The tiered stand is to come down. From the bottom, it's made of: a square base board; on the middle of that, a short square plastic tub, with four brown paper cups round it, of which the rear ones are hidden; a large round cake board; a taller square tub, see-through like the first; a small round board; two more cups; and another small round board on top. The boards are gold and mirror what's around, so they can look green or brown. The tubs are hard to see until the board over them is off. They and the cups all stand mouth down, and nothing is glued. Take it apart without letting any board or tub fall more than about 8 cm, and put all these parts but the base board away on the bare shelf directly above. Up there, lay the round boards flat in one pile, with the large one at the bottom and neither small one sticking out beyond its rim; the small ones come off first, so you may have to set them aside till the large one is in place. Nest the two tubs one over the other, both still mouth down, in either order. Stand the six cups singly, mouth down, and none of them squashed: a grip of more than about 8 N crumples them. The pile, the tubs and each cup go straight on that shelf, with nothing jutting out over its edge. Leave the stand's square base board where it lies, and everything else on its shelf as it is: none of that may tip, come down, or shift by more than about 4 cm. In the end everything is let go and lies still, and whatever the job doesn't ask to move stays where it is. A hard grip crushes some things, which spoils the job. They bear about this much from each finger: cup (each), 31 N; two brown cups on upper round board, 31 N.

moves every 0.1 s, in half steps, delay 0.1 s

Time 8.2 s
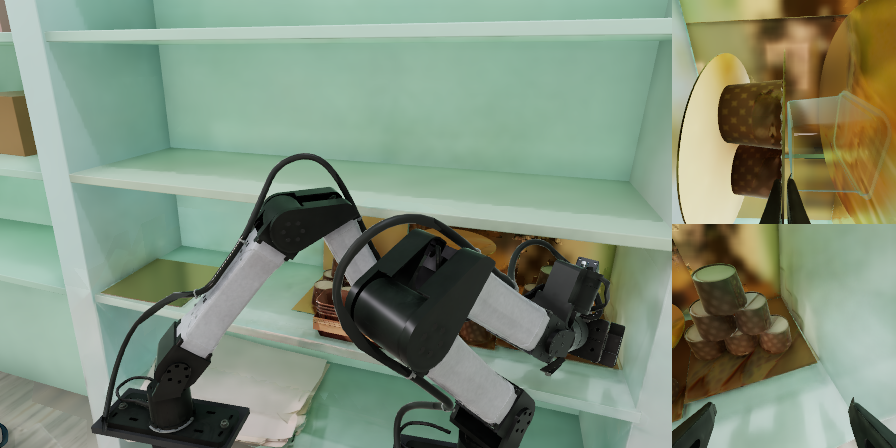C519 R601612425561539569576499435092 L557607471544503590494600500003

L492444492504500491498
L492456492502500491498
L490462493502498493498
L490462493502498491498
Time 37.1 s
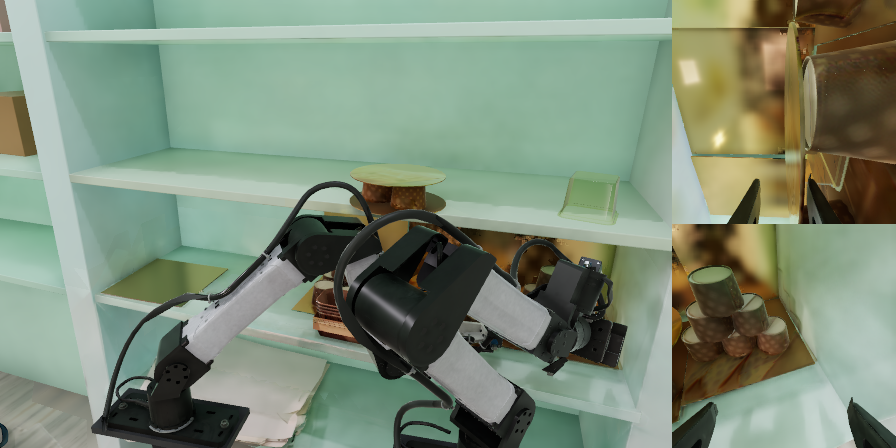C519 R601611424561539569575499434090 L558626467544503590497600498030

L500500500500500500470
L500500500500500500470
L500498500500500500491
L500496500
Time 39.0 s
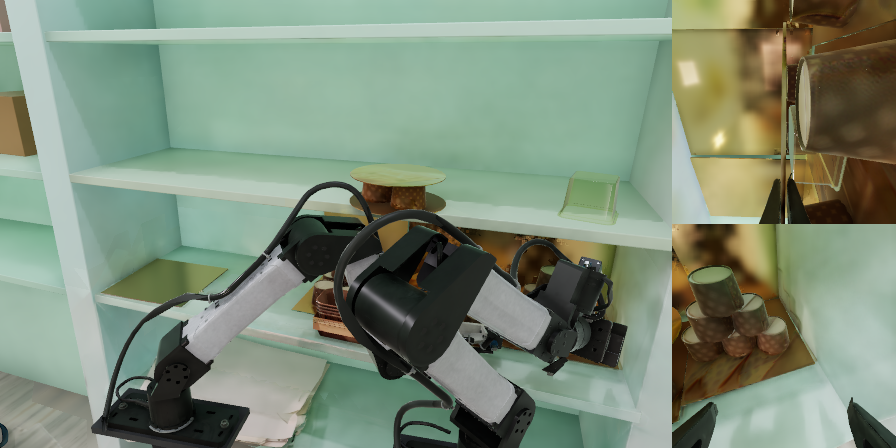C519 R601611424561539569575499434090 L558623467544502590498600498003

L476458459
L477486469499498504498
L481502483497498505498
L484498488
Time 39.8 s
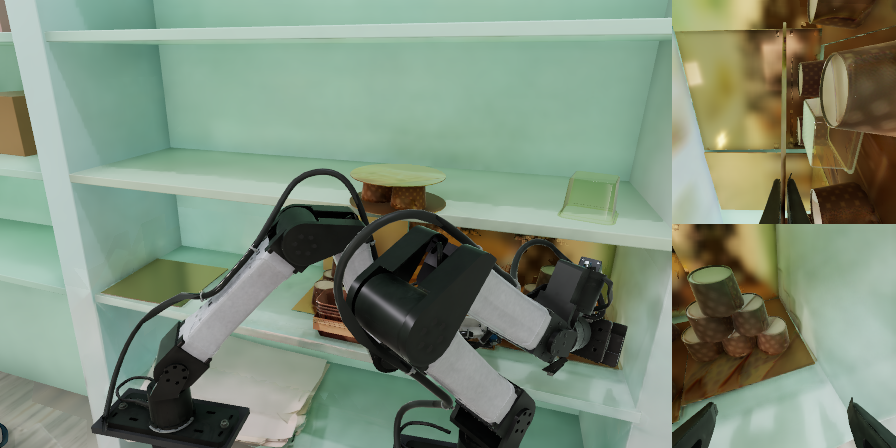C519 R601611424561539569575499434090 L555620463544504590496600498003

L495486489
L498494492
L497500497
L498504499
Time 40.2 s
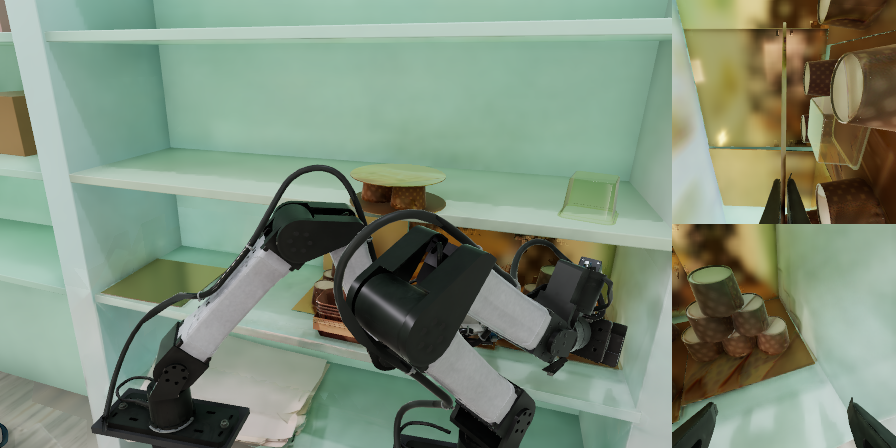C519 R601611424561539569575499434090 L555618462544503590497600498003

hold
hold
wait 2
L497494488498506501498
L492488479496512499498
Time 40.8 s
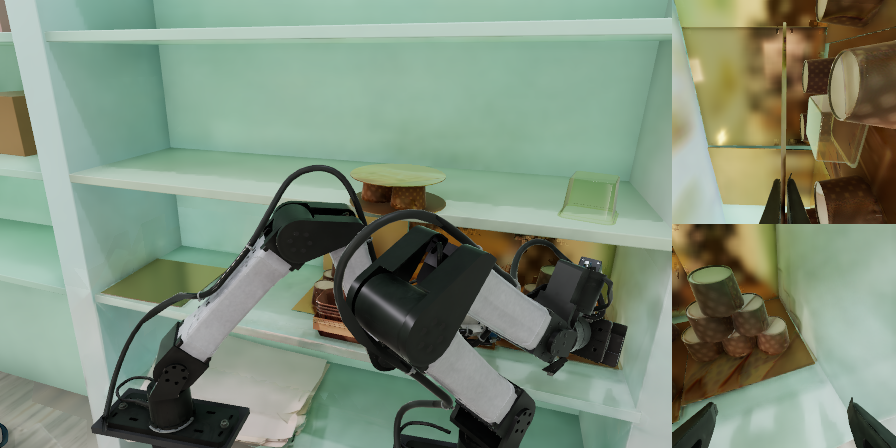C519 R601611424561539569575499434090 L554618461544504590497600497003

L484470465492522492498
L482454457487530485498
L473434441479542479498
L466422431474552474498
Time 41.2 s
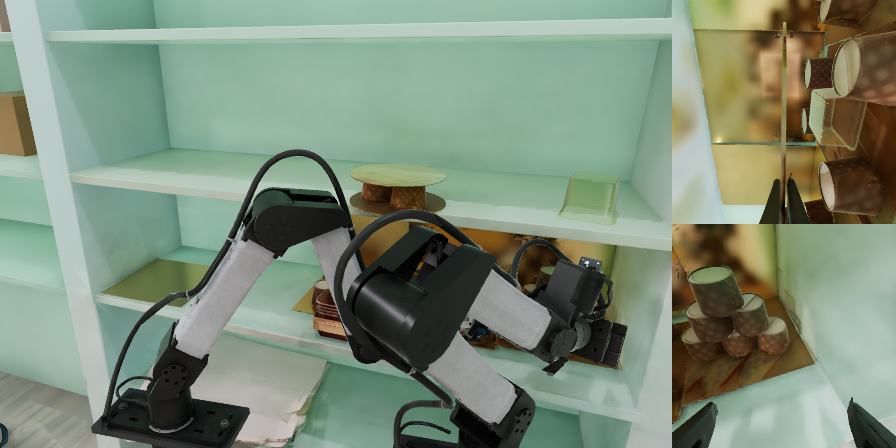C519 R601611424561539569575499434090 L547612456552508585499600492003

L460410418467558472498
L459406412463562471498
L461406405457566473498
L462406401455568473498
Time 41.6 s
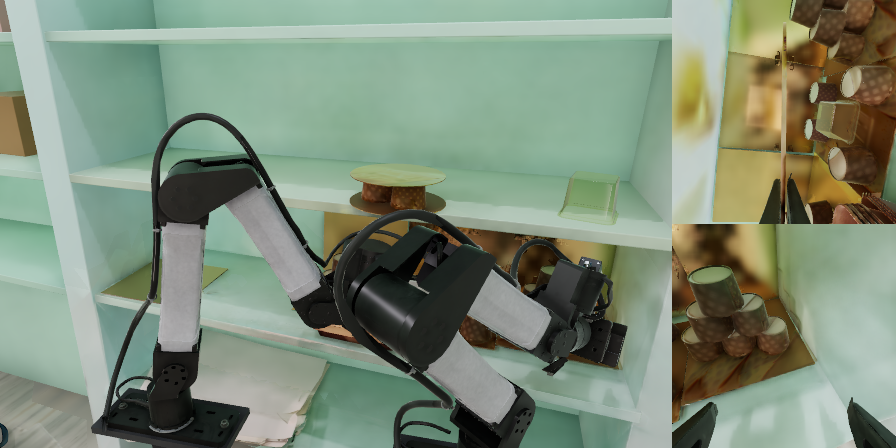C519 R601611424561539569575499434090 L536596443574515566505596474003

L465396398456568475498
L468386399456566477498
L463386404455564481498
L463376404455562481498
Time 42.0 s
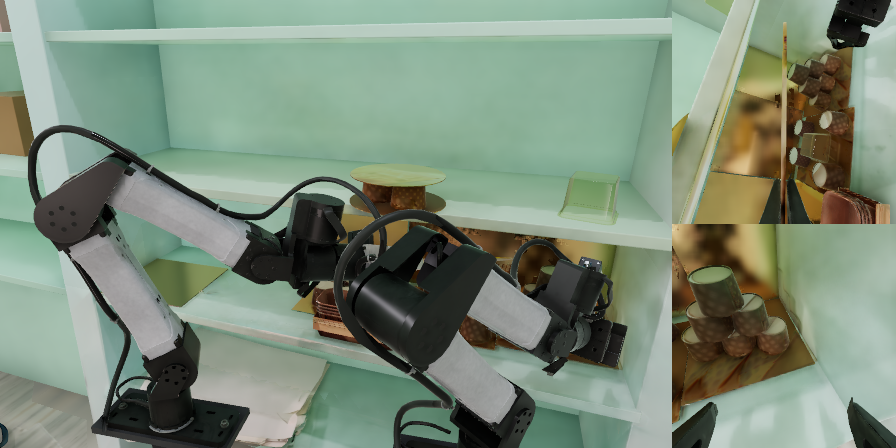C519 R601611424561539569575499434090 L526582428590522537499587451003

L463354411459558478498
L459344414461556478498
L458342425464550477498
L458342431466548476498
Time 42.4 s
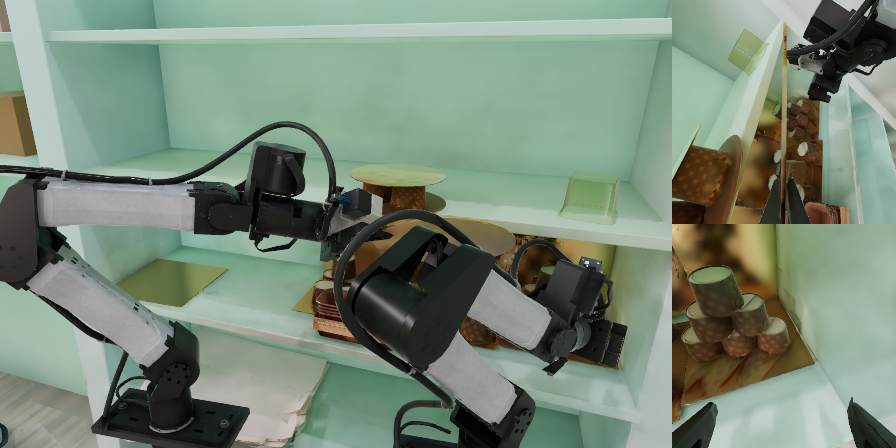C519 R601611424561539569575499434090 L516561417597520510491575434003

L460342445470540473498
L458340456473536472498
L457350473481526470498
L456358485487520468498
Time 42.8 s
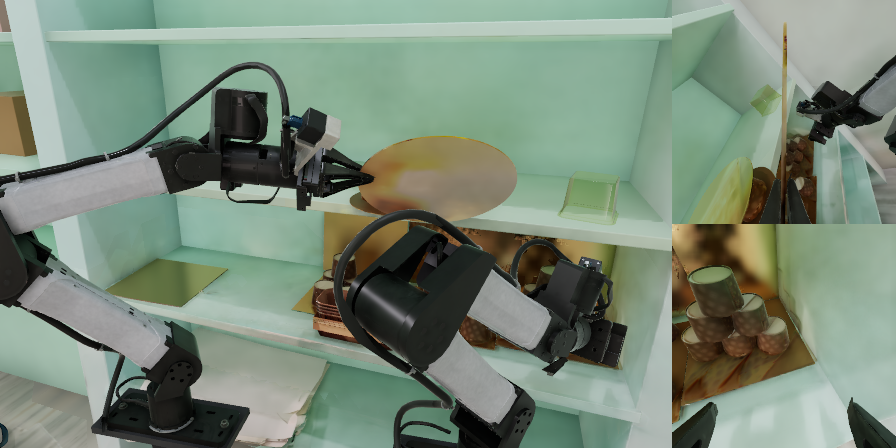C519 R601611424561539569575499434090 L508536411600505495493567426003

L458398506495508476498
L461428523501498483498
L459460547513484488498
L458478564523472492498
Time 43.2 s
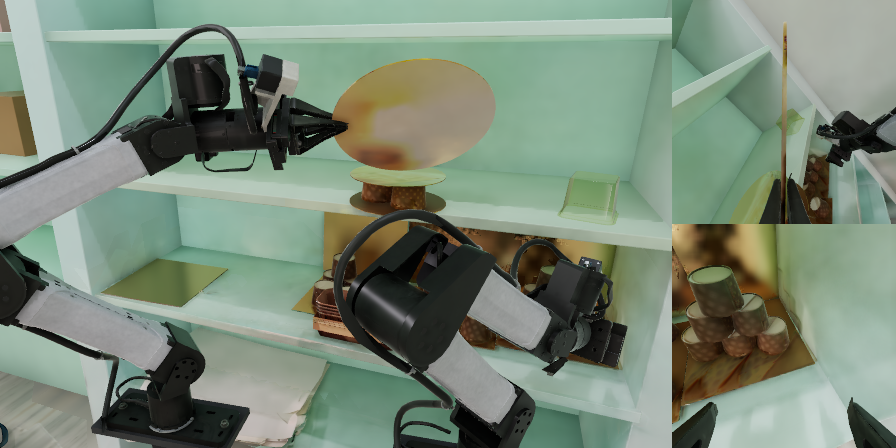C519 R601611424561539569575499434090 L499523415600492500505567426003

L453502584533460499498
L453526598541450507498
L458550609544446517498
L460558609546446522498
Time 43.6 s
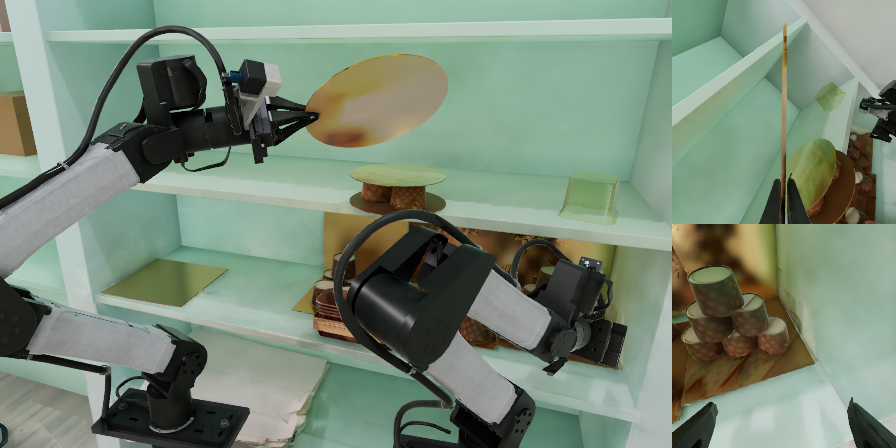C519 R601611424561539569575499434090 L489525429596489527525578442003

L458560609547444526498
L453560615546442531498
L450566624541438536498
L447570631538436539498
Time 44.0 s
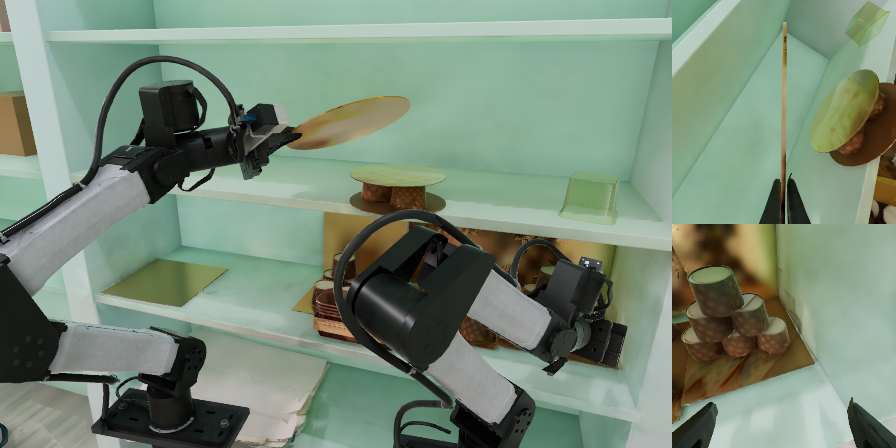C519 R601611424561539569575499434090 L482534445585492551528590468003

L442560626539436541498
L437548622539434541498
L442546612530440541498
L448550604522444540498
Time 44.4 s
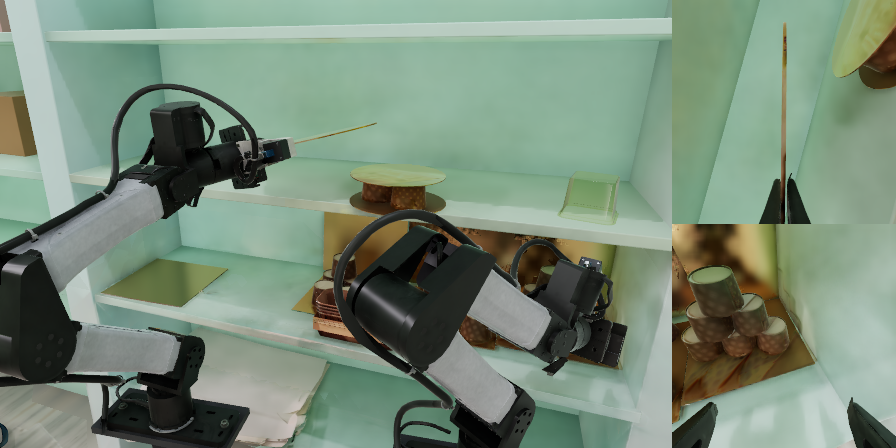C519 R601611424561539569575499434090 L474541460567492573519598494003

L461544590512454536498
L468536578505462534498
L482538569496474530498
L493540564489482528498
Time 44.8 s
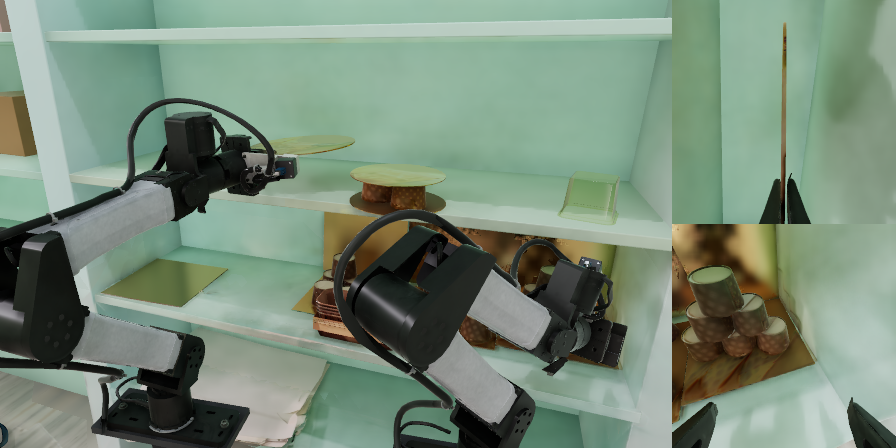C519 R601611424561539569575499434090 L469548471553498585504600499003

L501544554484488525498
L502534543485492521498
L502510529493496512498
L503492518500500508498
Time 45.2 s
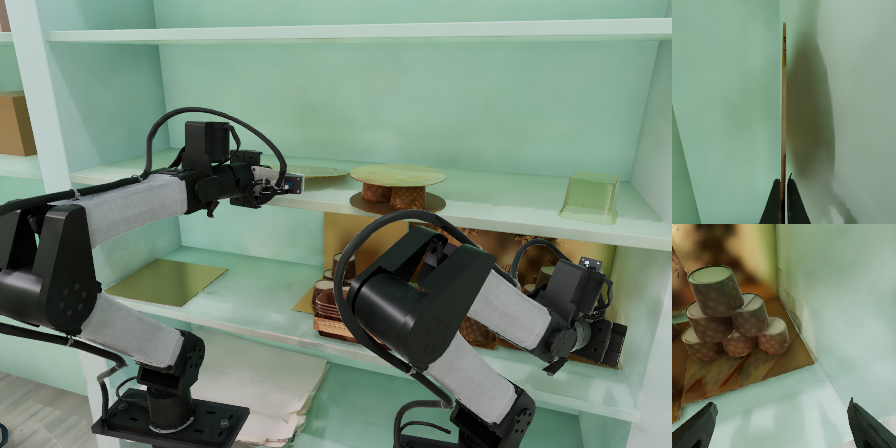C519 R601611424561539569575499434090 L469558477548514587494599487003

L502494516502500506498
L502494516
L502494516
L502494516
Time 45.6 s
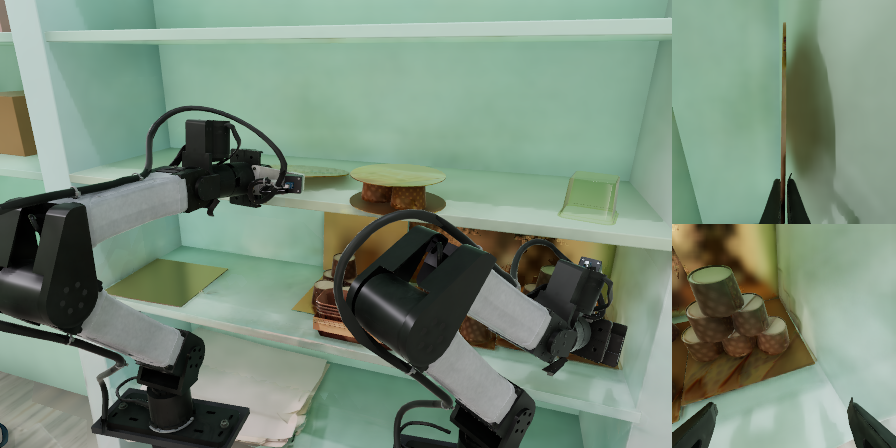C519 R601611424561539569575499434090 L469558477548514587493599488003

L501490510
L502492506
hold
hold
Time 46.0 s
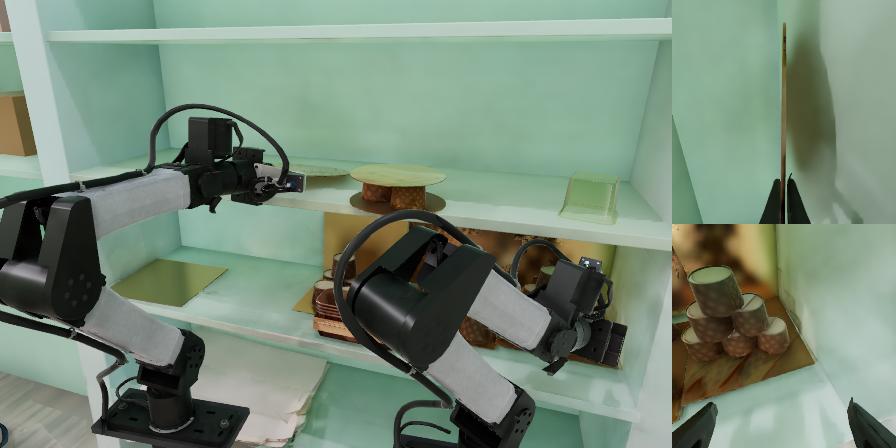C519 R601611424561539569575499434090 L470557479548515586492599488003

hold
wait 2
L500498500500500500525
L498498501500500500525
L498500501500500500516
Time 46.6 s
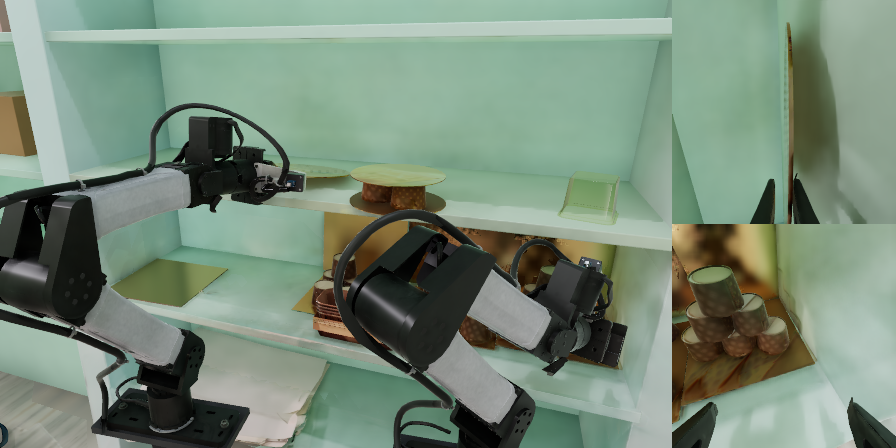C519 R601611424561539569575499434090 L470557479548514587492599488026

hold
hold
hold
L502504501487500506500
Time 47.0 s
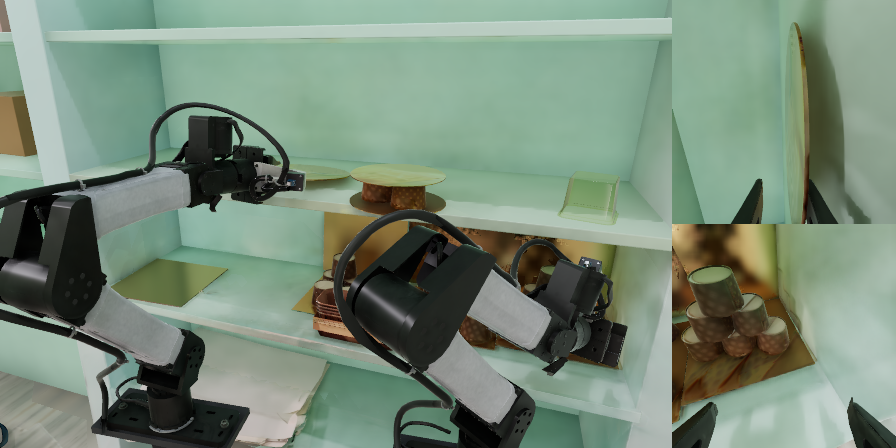C519 R601611424561539569575499434090 L470557479548514587492599488027

L503506503479500512500
L503498503469500517500
L501494502466500520500
L501492502463500523500
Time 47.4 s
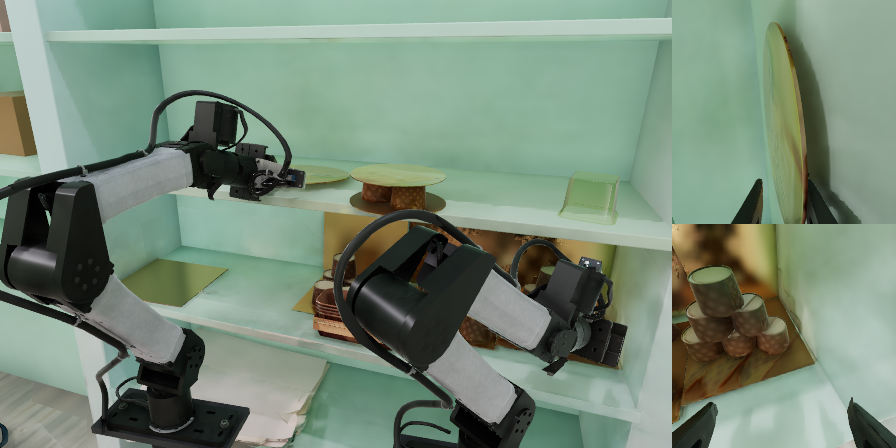C519 R601611424561539569575499434090 L470559479545537581482593467027

L503494503461500525500
L498494499465500522500
L492496494469498521500
L482490472477500515500
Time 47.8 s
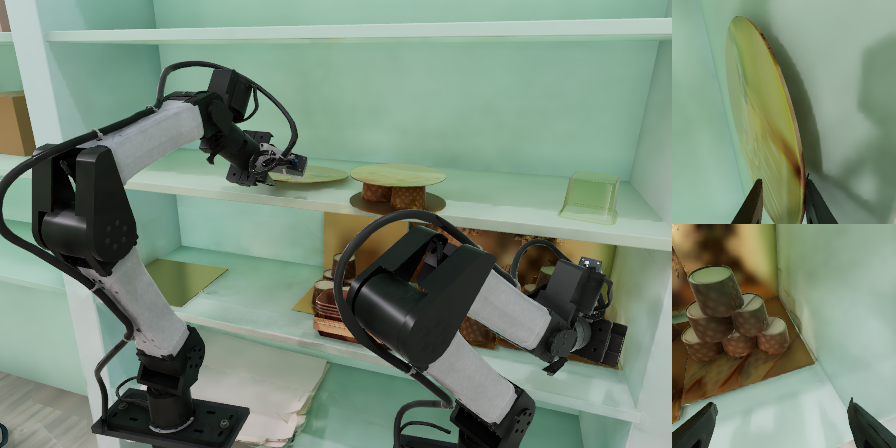C519 R601611424561539569575499434090 L468560477537563568470578444027

L477482455486502510500
L475488449491502505500
L478496450495502504500
L479480456510502493500
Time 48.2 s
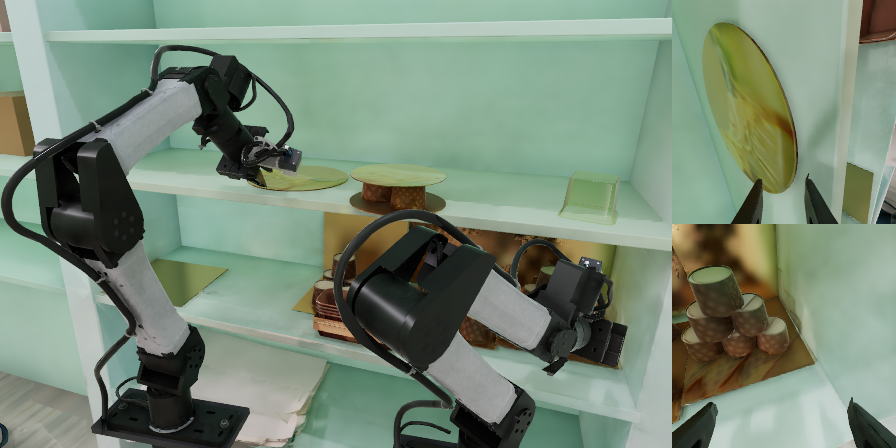C519 R601611424561539569575499434090 L464558470534570562466571438027

L481464464527502484500
L489468470529504484500
L499490473518506489500
L505514488503506495500
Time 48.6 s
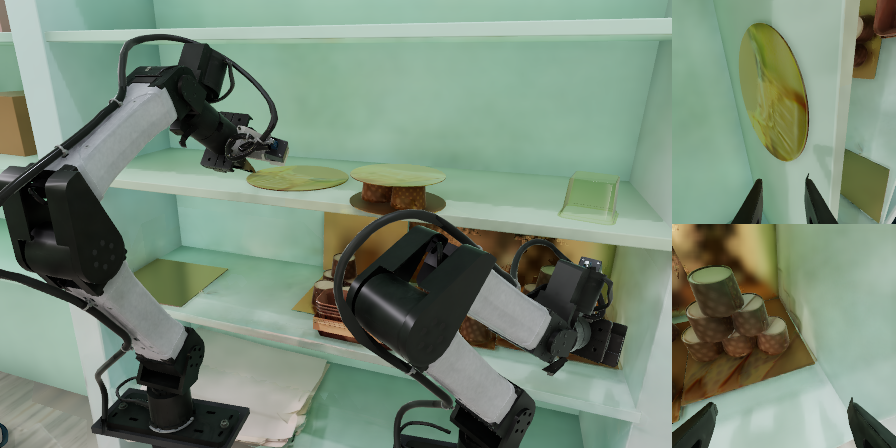C519 R601611424561539569575499434090 L461548464539553575473585454027

L505524496495504497500
L507530502491504498500
L507528502491504498500
L507528502492504500500
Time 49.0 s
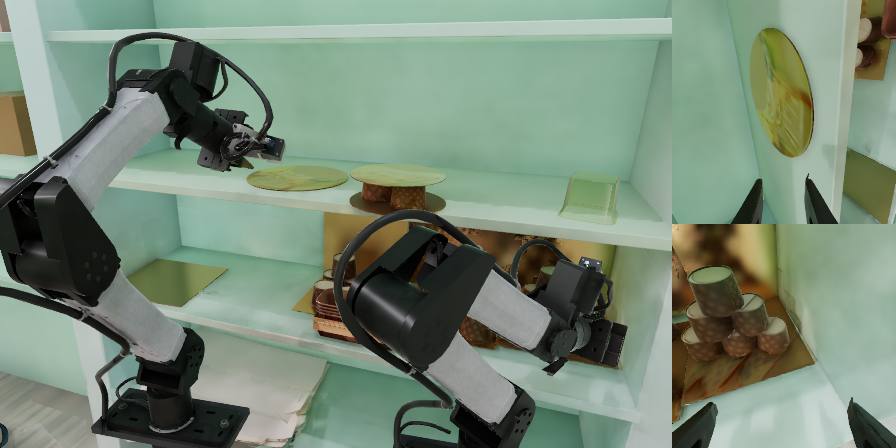C519 R601611424561539569575499434090 L461547463540552576473585456027

L507528502492502500500
L504522501494502500500
L502512501
L502504499
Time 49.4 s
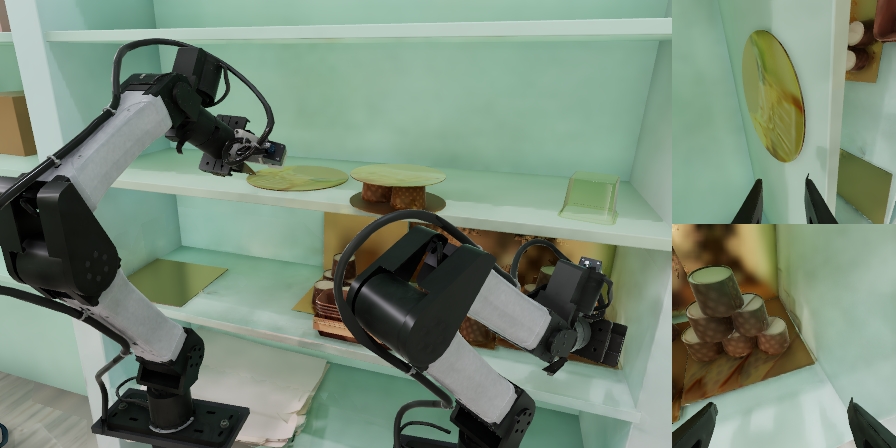C519 R601611424561539569575499434090 L462551464540554574472584453027

hold
hold
hold
L510502493506502498507
L519500486511504495507
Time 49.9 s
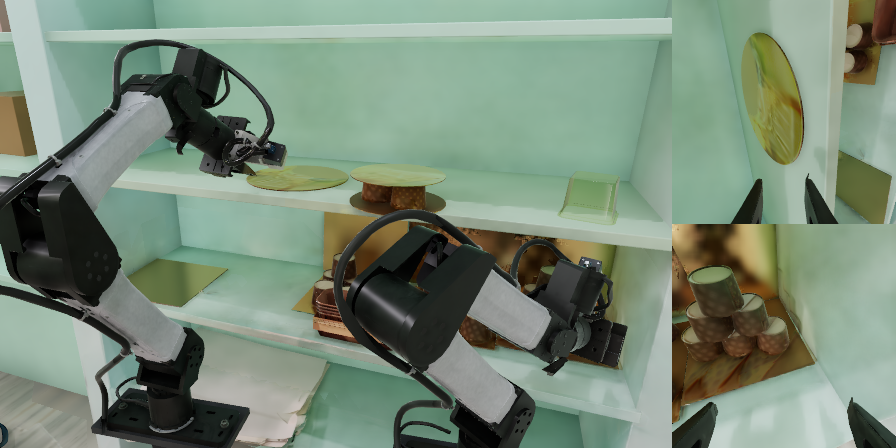C519 R601611424561539569575499434090 L462551464541554574473584454030

L543502469518508489500
L559490452526510482500
L573490440531512477500
L573494442532508472500
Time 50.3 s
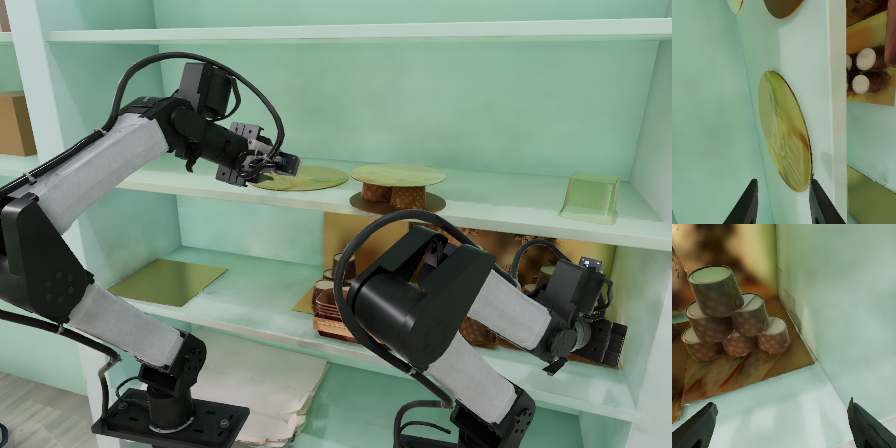C519 R601611424561539569575499434090 L475550457557537574475593473033

L576504443528502473500
L576516452523496477500
L575514450521490478500
L570506447521484478500
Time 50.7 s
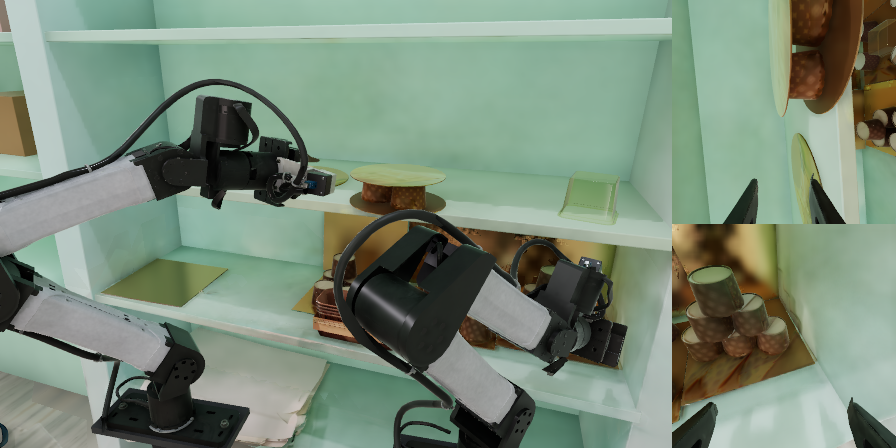C519 R601611424561539569575499434090 L494549443572512568490599493033

L557504453515478486500
L547512462509474495500
L524504481506472500500
L505494495506476498500
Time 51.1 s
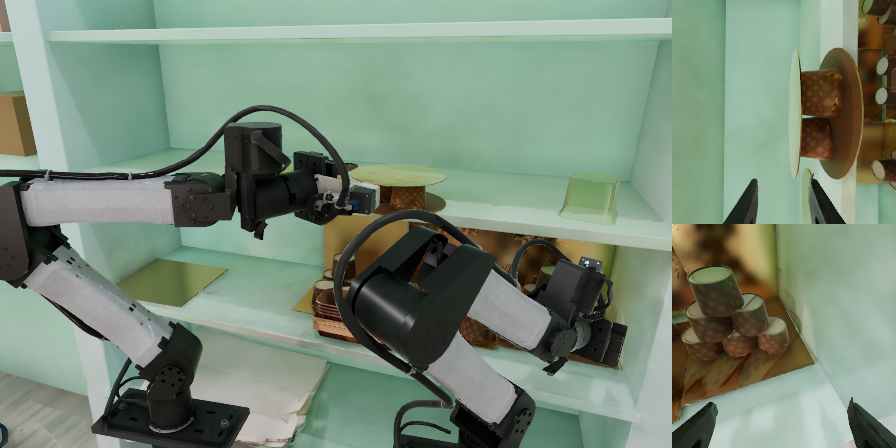C519 R601611424561539569575499434090 L508550433572502570498600500033

L491492505504480499500
L483488505503486497500
L487494504502490499500
L490494501500492500500
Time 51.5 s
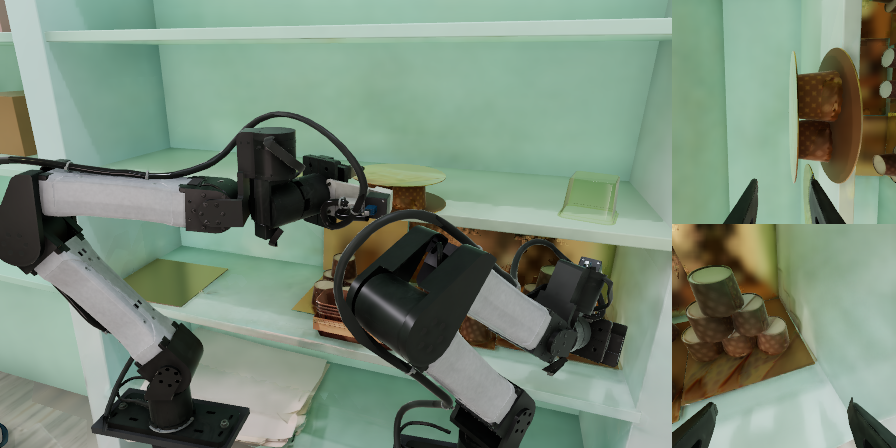C519 R601611424561539569575499434090 L508549433567500574498600502033

L492496500
L494496500
L494496500
L496496499
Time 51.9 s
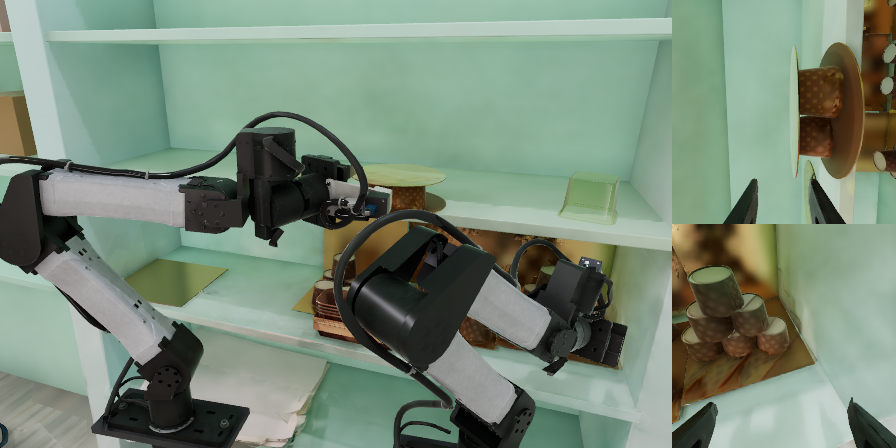C519 R601611424561539569575499434090 L507550433566500575498600502033

L498494501
L500492500
L500492500
L500492500
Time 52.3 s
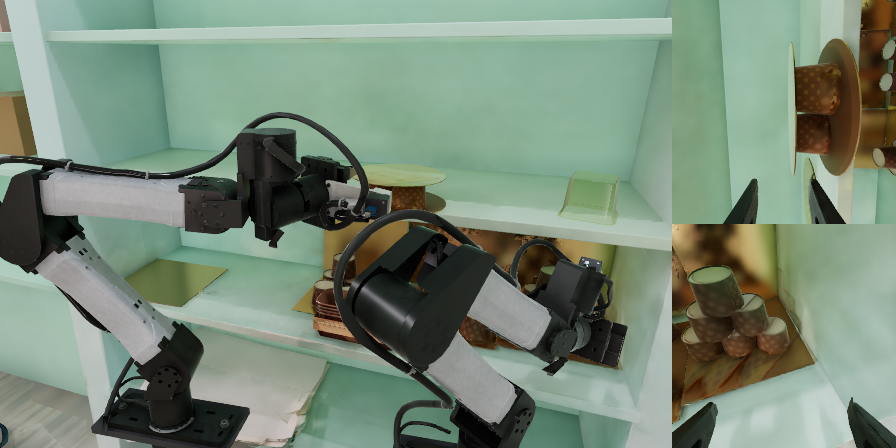C519 R601611424561539569575499434090 L507550433565500576497600502033

L500490500
L500492500
L500494500
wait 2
L508504506
L516514512
L529512521
